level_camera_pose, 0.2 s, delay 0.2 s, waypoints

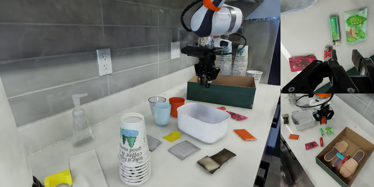R 294 230 776, 1 100 3, -40 -2 92, 30. Camera 373, -1 32 95, 100 4 0
R574558444501600503460498592030

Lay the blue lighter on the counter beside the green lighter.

R603553463507600503509496600030
